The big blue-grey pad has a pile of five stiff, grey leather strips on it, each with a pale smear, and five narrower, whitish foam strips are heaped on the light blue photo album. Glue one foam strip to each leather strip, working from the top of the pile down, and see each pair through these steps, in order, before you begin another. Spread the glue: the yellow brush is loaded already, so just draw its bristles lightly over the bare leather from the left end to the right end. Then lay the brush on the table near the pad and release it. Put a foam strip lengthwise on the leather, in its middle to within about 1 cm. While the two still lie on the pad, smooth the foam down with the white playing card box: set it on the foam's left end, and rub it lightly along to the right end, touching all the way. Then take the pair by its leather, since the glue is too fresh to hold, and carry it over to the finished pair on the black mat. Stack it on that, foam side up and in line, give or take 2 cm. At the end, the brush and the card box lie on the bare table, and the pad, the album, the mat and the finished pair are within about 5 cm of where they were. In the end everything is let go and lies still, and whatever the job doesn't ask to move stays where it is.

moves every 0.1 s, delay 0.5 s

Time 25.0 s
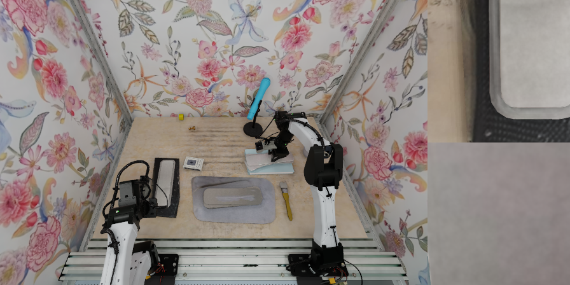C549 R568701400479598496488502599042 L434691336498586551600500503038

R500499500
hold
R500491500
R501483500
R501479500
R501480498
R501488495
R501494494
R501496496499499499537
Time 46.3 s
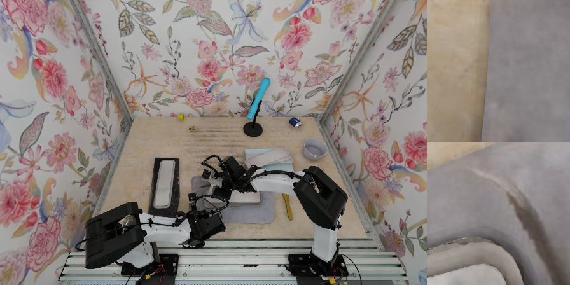C549 R496702360442580519527497596064 L479710335490572568598496518038

R549504496498499496490 L492505495497501504500
R549504495498498496490 L492505495497501504500
R548504493499497496490 L492505496497501504500
R547504492499497496490 L491506495497501504500
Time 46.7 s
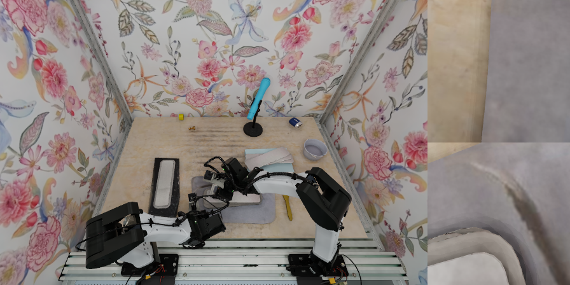C549 R500702359441578521528496596064 L479710335490572569598496518038

R547505491498497496490 L492506495497501504500
R546506491498497496490 L492506495497501504500
R547506490498497496490 L492505495497501504500
R547506489498497496490 L492505495497501504500
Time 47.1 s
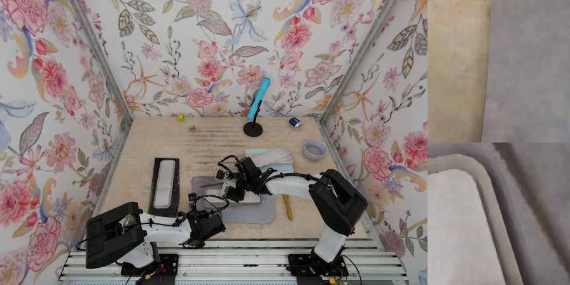C549 R513702360441578521530496595064 L479710335490572569598496518038

R547506488497497496490 L492505495497501504500
R547507487497496496490 L492505495497501504500
R544507486497496496490 L492506495497501504500
R540507485496496496490 L492506495497501504500
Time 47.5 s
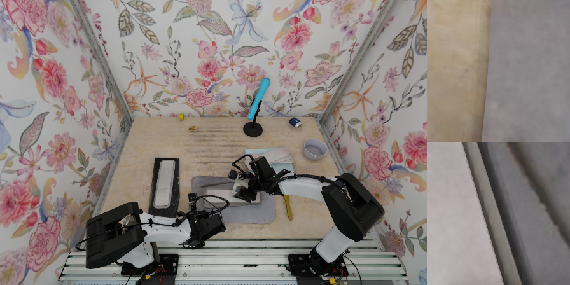C549 R525702360441577523530495595064 L479710335490572569598496518038

R534508485496496495490 L491506495497501504500
R529508485496496495490 L492505495497501504500
R526508484496497495490 L492505495496501504500
R525508484495498495490 L492506495496501505500
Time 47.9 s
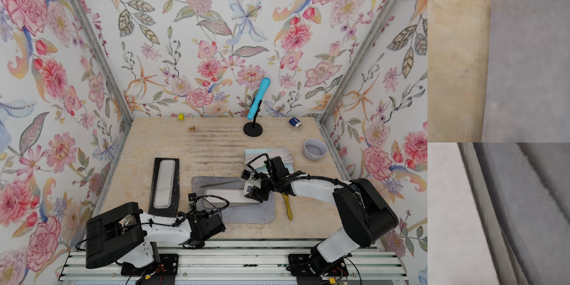C549 R538702360441577524531494595064 L479710335490572569598496518038

R523509484495498495490 L492506495496501504500
R521509485495498496490 L492505495496501504500
R520509485495498496490 L492505495496501504500
R520509485495499495490 L492506495496501504500
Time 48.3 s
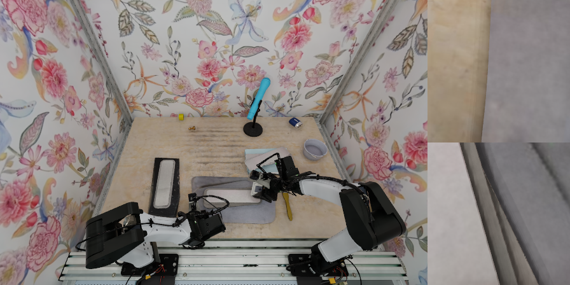C549 R545702360440577523529493595064 L479710335490572569598496518038

R520509485495499495490 L492506495496501504500
R518509485495499494490 L492505495496501504500
R515509486495499495490 L493505495496501504500
R513509486495500494490 L492506495496501504500
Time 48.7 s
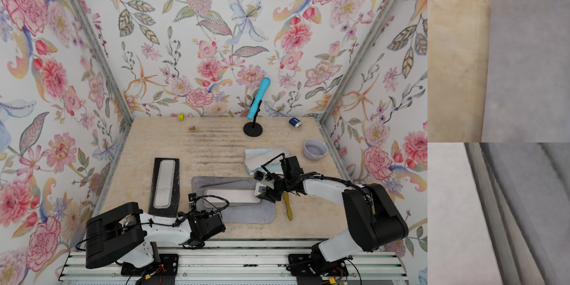C549 R548702359439576523528493596064 L479710335490572569598496518038

R513509486494500495490 L493505495496501504500
R500500500500500500490 L492505495496501504500
L492506495496501504500
L493506495496501504500
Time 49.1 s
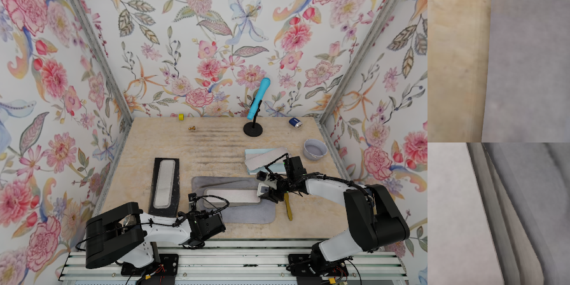C549 R550702359439576523528493596064 L479710335490572569598496518038

L492506495496501505500
L493505495496501504500
L492506495496501504500
L492505495496501504500
L492505495496501504500
L492505495496501504500
L493505495496501504500
L493506495496501504500
L492506495496501504500
R499493499500502500490 L492506495496501504500
R498485499500503501490 L492506495496501504500
R497468500500506503490 L493499495496501504500
R494452501501509505490 L492492495496501504500
R509448502503512509490 L494476497496501504500
R526450505504516512490 L497462501497501504500
R547468505504517513490 L505459506493514502500
R556485500502515514490 L507464508487528502500
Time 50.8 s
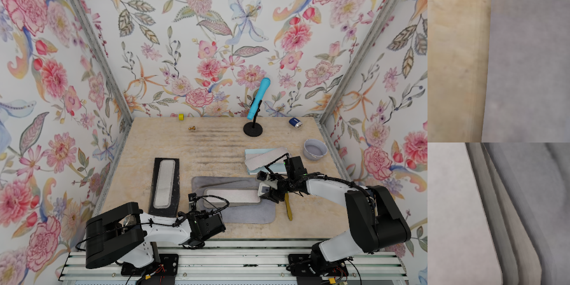C549 R552701358442578524531494595064 L479710335490572569598496518038

R556496494502511514490 L506474507482539504500
R552495494504508514490 L511480505479547505500
R549489497508506514490 L519482504480549504500
R547489498509505514490 L522482504483547501500
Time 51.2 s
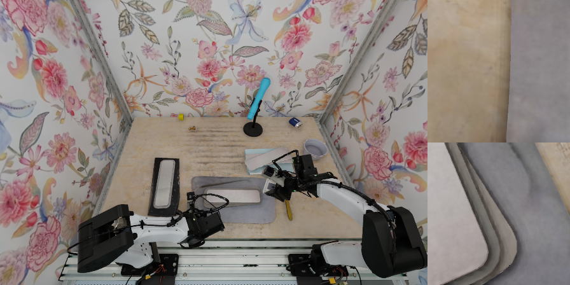C549 R561690359445575537548491587064 L477703334489575565599500516038

R539489499509502513490 L521483502488539499500
R532485503511501511490 L518486501492531498500
R521480509513499508490 L515487501496521497500
R513478510513498507490 L513487504500513496500
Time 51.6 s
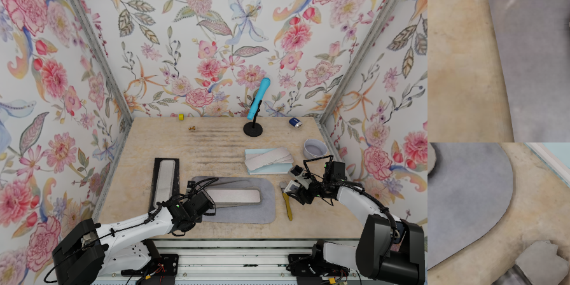C549 R585693357449572547567499574064 L474699336502588548599506485038

R504479510511497506490 L511486506503508496500
R499480510510497506490 L510485509504505496500
R497480511509497505490 L510485510505503496500
R497481511509498505490 L510484511505502495500
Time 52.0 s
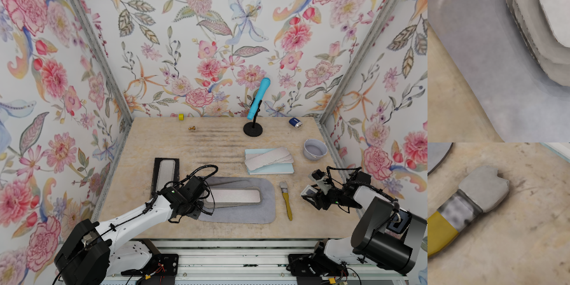C549 R600696354449569552574504568064 L476697335513594532590503456038

R498481511508498505490 L508486510505501496500
R498481511508498505490 L506491507504500497500
R498483510508499505490 L504494505503500498500
R497488506506499505490 L503495504502500498500
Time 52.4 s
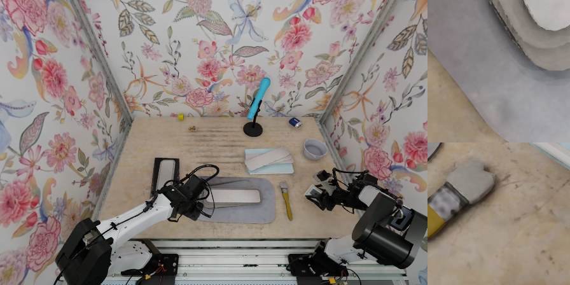C549 R601696354448567553573503569064 L476697335514595529587502451038

R496493503503500504490 L503496503
R497496502 L502497502
R499498501
hold
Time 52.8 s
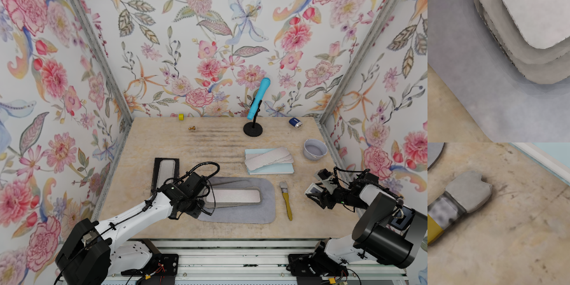C549 R602693356446564555572501569064 L478695336516594531587502450038

hold
hold
R500506500 L505501502499504501500
R500512500 L510502504499508503500
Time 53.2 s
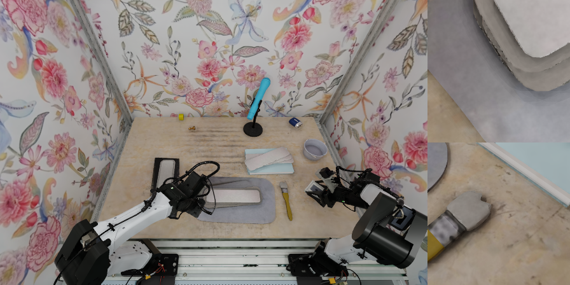C549 R601691356444561557572501570064 L479694337518593533587501450038

R501523500 L520504508497516505500
R500535498 L528508510495522508500
R499539497 L538510512493531511500
R499537499 L544511512492537513500
R501528501 L546512511491542515500
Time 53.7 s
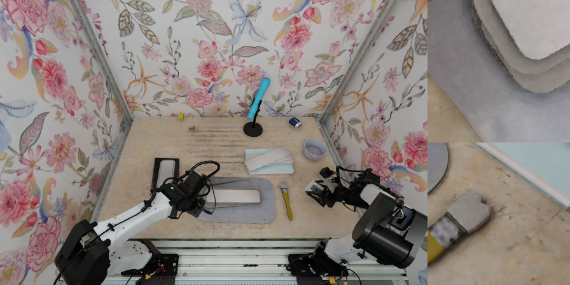C549 R601691357444560557572500570064 L480693338518593533585501448038

R502522501502500498490 L545513508490544516500
R502514501 L541515505489544517500
R500509500 L537516503488544518500
R499506498 L527516498488539518500
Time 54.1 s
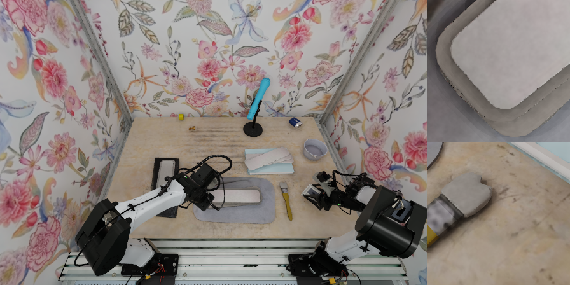C549 R600701356443561556572503570064 L491694345518595525570505429038

R497506496 L520516494488535517500
R497506495 L508515489489526515500
R496506495 L501514487490520513500
R497505496499500500519 L493513485491512511500
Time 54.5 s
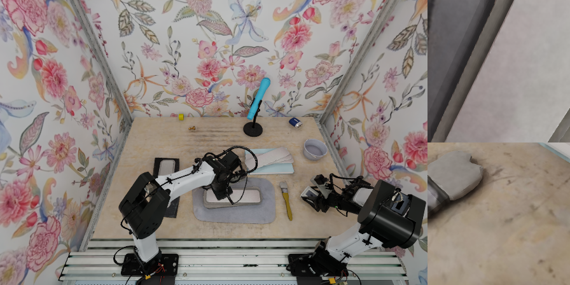C549 R601705357444560557572501570064 L509695354514598514535508407038

R498503498499500500519 L490512485492508510500
R500502499500500500514 L490512486493505508500
L491513487494503507500
L492513488494502507500
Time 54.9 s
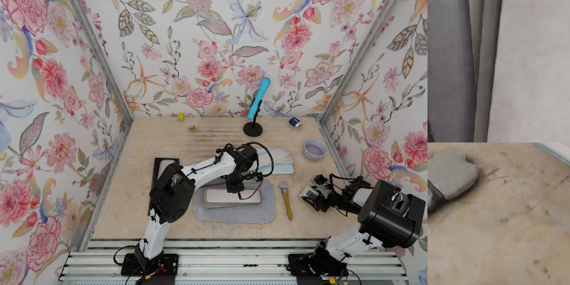C549 R601706357444560557572500570064 L519696358508599508507507400038

L493513488494502506500
L494512490495501505500
L496507493497501503500
R500493499 L497502496
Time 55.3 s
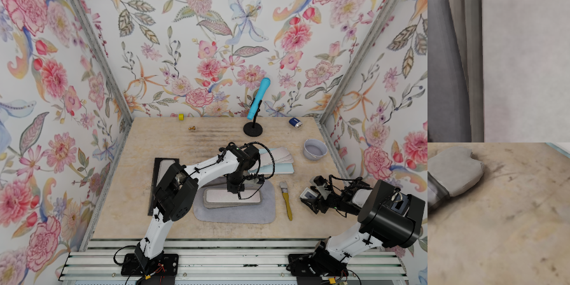C549 R601706357444560557572500570081 L518696357506600505501505400038

R500486499 L498501498
R499467499 L498501498
R500449500 L499501499
R495441494497509497492
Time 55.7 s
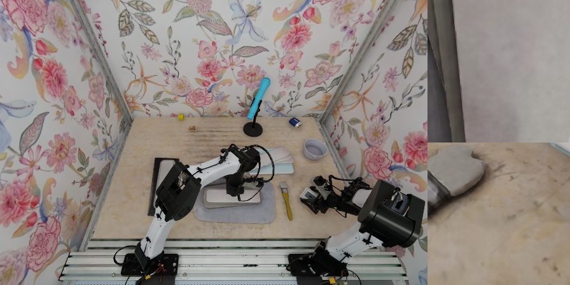C549 R601706357444560557572501570081 L517698355501600501500501400038

R487444484491518497492
R477467469483531497482
R472490461477541498486
R475513457473548498481
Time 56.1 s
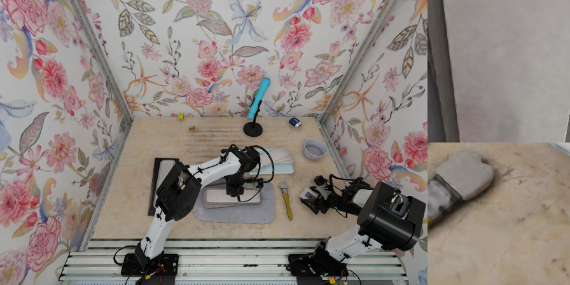C549 R600700356444560557572501570081 L516698355500600501499501400038

R485520461473554497487
R498522469476554496486
R508522474480553494492
R518517483487547493493
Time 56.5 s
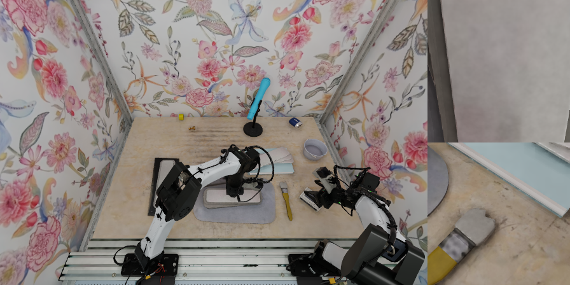C549 R592684350458565563582497557061 L516699355500600501499501400038

R521508490494540493500
R522502499500530494500
R519498503502521495500
R515495506504514496500
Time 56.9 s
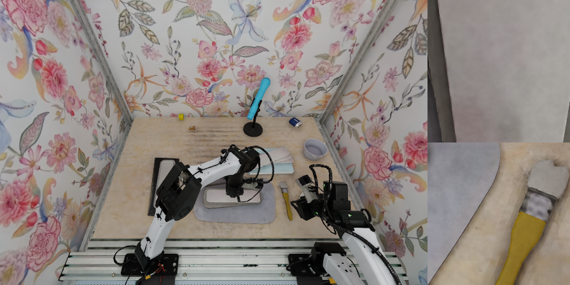C549 R579690338479581554595505530042 L516699355500600500499500400038

R512494506505509497500
R509493506505507497500
R508493506505505497500
R507493506504504497500
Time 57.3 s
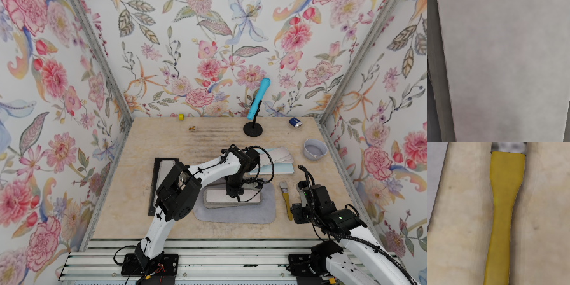C549 R582694334496587549600503504040 L516699354500600500499500400038

R504494505504502498500
R502495504503501499500
R500495503
R499497503
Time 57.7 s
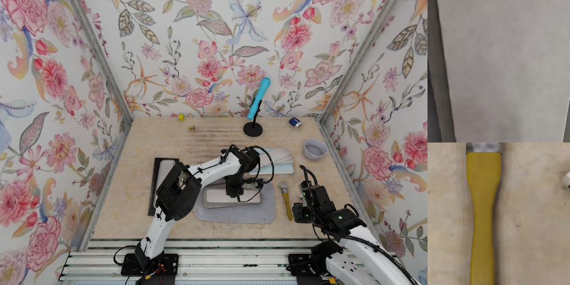C549 R584694334500587550600501498040 L516699354500600500499500400038

R498497502
R498497502
R498497502
R498497502
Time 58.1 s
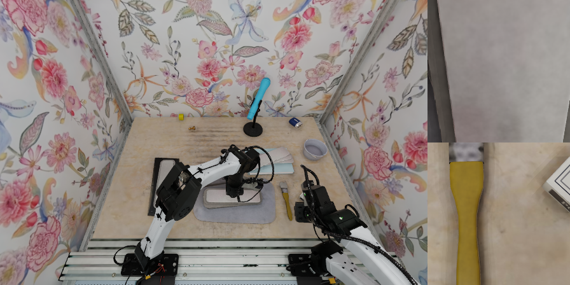C549 R585693335504585552600499495040 L516699354500600500499500400038

R498497502
R498498502
R499499501
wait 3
L500503499
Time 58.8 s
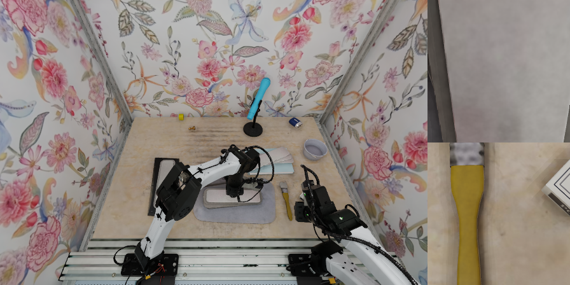C549 R585692335503585553600499496040 L516699355500600500499500400038

L500506498
L500507498
L501506499500499500500
L503506499
L503507499
L502509498
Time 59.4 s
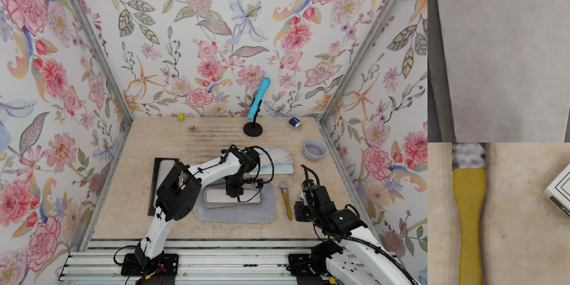C549 R585692335503585553600499496040 L516700354500600500499500400038

L502510497
L502509497500498500500
L503509498
L503509499
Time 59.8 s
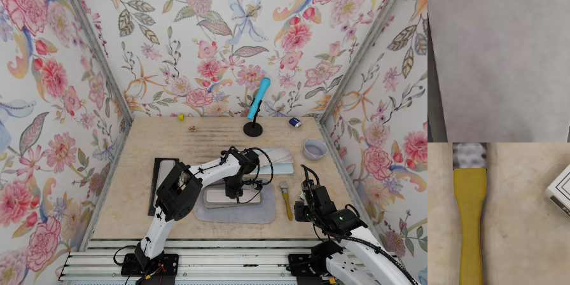C549 R585692335503585553600499496040 L515702354500600500499500400038

L503511499
L502513498
L502513498
L502514498
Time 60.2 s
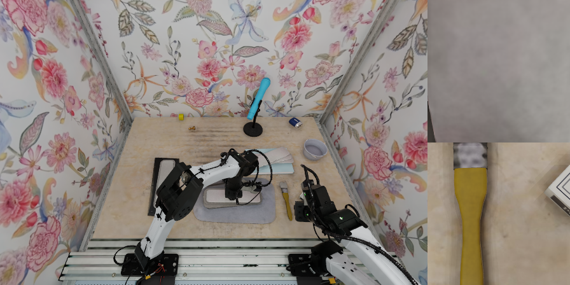C549 R585692335503585553600499496040 L515704353500600500500500400038

L500500500500500500500
hold
L500499500
hold
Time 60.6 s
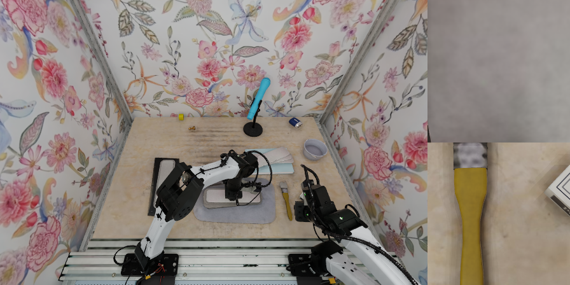C549 R585692335503585553600499496040 L515705354501600501500501400038

L501494499
L503489498500499501500
L503485498
L503481499
L502485499
L501488499
L501491499500499500540
L502491500500499500540
L503491501501499499535
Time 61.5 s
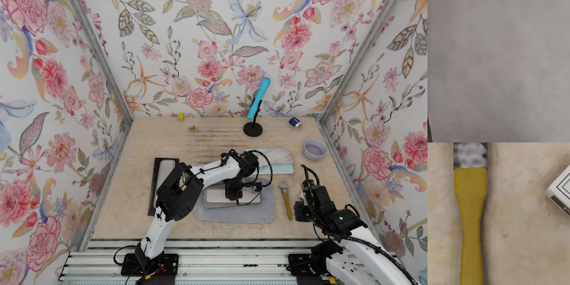C549 R585692335503585553600499496040 L516703353500600500499500400038

L503492501501499499514
L502495500501499500508
L501496499
L501497501
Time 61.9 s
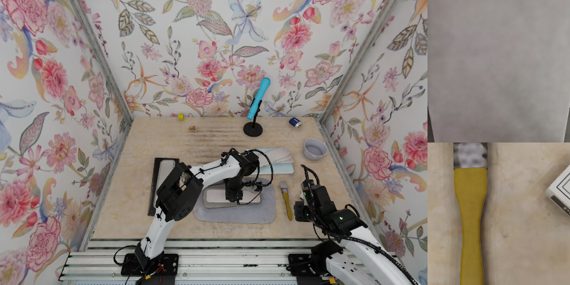C549 R585692335503585553600499496040 L515702353499600500500500400077

L500498501
L499505501
L499511501
L499516501
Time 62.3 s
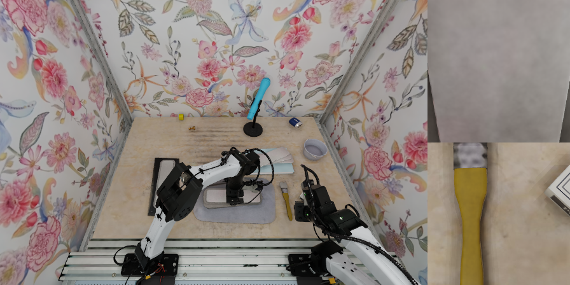C549 R585692335503585553600499496040 L516701353500600500500500400090

L499520501
L499517501
L499514501
L499512501
L498512500
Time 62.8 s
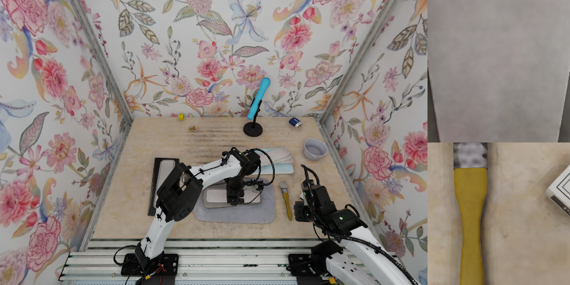C549 R585692335503585553600499496040 L516702353500600500501500400090

L497511499
L497511499
L497510499
L498507500
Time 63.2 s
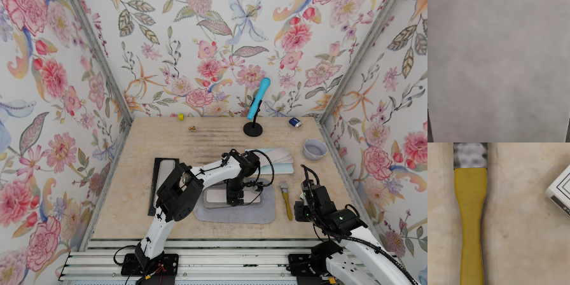C549 R585692335503585553600499496040 L517703353501600501501501400090

L499506500
L498506500
L498505499
L498505499
